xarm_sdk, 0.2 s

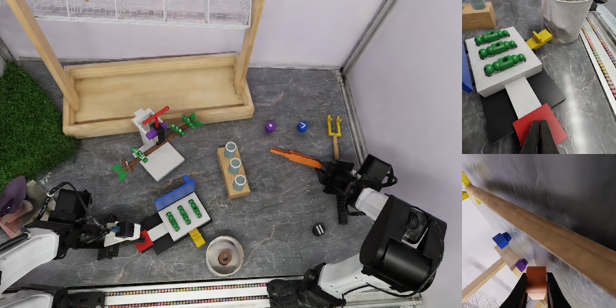R 354 -402 32, 73 25 -64, -68 25 -68, 20. L 154 129 36, -2 -85 -52, -100 2 0, 0. Camera 5 -6 865, 42 -13 -90, -6 -99 11
right.set_servo_cartesian([353.8, -402.4, 32.4, -133.0, 20.7, -89.5])
right.set_gripper_position(184)
left.set_servo_cartesian([154.1, 129.1, 35.7, -179.6, -58.6, -91.5])
left.set_gripper_position(0)

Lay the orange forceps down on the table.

right.set_servo_cartesian([352.5, -402.8, 32.4, -133.4, 20.9, -89.8])
right.set_gripper_position(0)
left.set_servo_cartesian([154.0, 131.1, 31.9, -179.6, -57.2, -91.1])
